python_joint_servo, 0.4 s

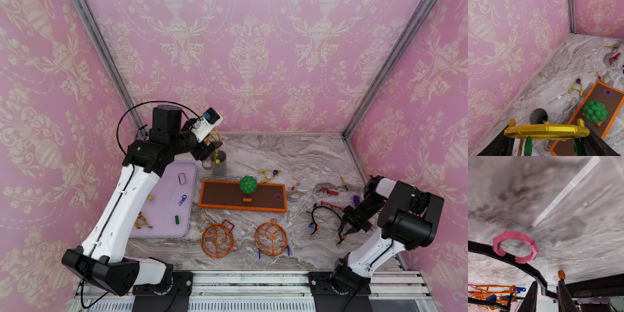R joints -30 103 56 -69 -10 20, 175 -373 39, -28 38 -88, -81 -59 1, 21. L joints -17 79 95 -46 22 32, 347 127 399, 65 -59 -47, -75 -59 -30, 66. Camera -120 58 882, 63 0 -78, 0 -100 0
right.servo_j([-0.518, 1.792, 0.981, -1.213, -0.181, 0.347])
right.gripper.move(0.021)
left.servo_j([-0.303, 1.372, 1.652, -0.808, 0.381, 0.558])
left.gripper.move(0.066)

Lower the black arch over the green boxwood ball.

right.servo_j([-0.504, 1.794, 0.964, -1.189, -0.192, 0.363])
left.gripper.move(0.025)
